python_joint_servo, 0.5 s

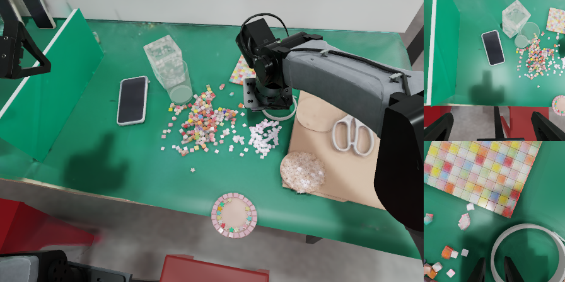R joints 36 139 116 -46 10 24, 462 -9 27, 37 6 -93, 17 -99 1, 23. L joints 11 77 99 -85 7 10, 277 348 316, 46 -3 -89, -1 -100 3, 92. Camera 54 -4 566, 46 17 -87, 18 -98 -10
right.servo_j([0.631, 2.430, 2.018, -0.801, 0.183, 0.416])
right.gripper.move(0.023)
left.servo_j([0.201, 1.348, 1.731, -1.478, 0.130, 0.176])
left.gripper.move(0.092)

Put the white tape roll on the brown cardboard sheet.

right.servo_j([0.632, 2.433, 1.990, -0.752, 0.182, 0.415])
right.gripper.move(0.019)
